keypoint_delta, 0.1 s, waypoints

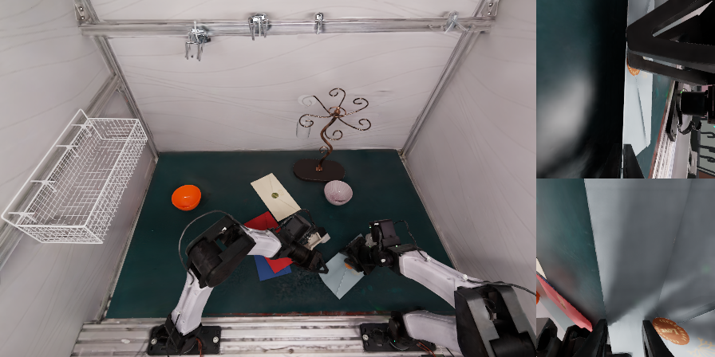R 254 855 363, -46 82 34, 52 56 -64, 31. L 179 865 317, 78 55 -29, 38 -79 -47, 2. Camera 883, -1 77 64, 100 1 0

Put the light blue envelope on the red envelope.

R502495494502508493516511472 L496503502500500504504493500
